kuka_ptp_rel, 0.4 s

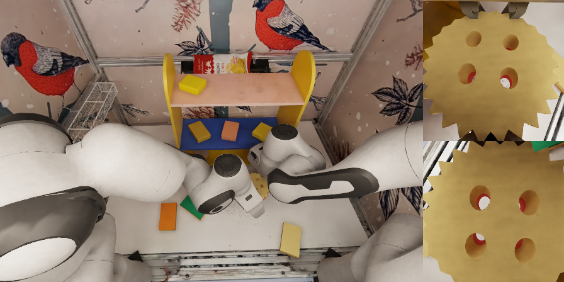R joints -2 -14 -8 -158 -5 144 -34, 299 -130 190, 1 -1 -100, 86 51 0, 0. L joints -26 -1 22 -153 2 170 44, 245 -39 188, 16 -26 -95, -86 -52 0, 0. Camera -88 73 894, 64 0 -77, -1 -100 -1

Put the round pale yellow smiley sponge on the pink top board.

R: PTP_REL {A1 -3.39, A2 -4.70, A3 -0.75, A4 7.86, A5 -2.08, A6 -12.71, A7 2.65}
L: PTP_REL {A1 0.34, A2 -4.82, A3 3.66, A4 7.75, A5 -3.86, A6 -11.02, A7 13.70}
